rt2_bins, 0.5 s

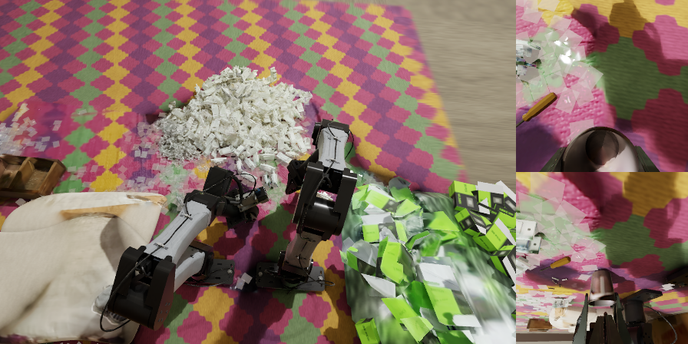R 227 -115 114, -22 45 -86, -90 -43 1, 3. L 175 -1 56, 24 -58 -78, -93 -36 -2, 51. Camera -179 -30 907, 51 1 -86, 7 -100 2

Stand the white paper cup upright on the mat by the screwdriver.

0 128 128 128 128 128 128 255 128 127 129 127 128 128 118
